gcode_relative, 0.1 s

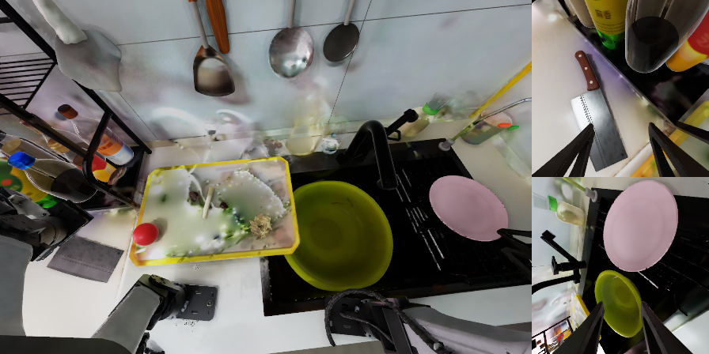R 162 -482 123, 65 15 -75, -62 -47 -63, 48. L 141 490 110, 29 53 -80, 85 -53 -5, 70. Camera 66 -9 551, 46 7 -88, 7 -100 -4

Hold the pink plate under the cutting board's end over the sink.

T1 G91 G1 X-4.0 Y-8.9 Z-5.5 A1.2 B-0.4 C-1.6 S44.7
T2 G91 G1 X-1.5 Y7.0 Z-6.1 A0.3 B-0.3 C1.9 S68.4
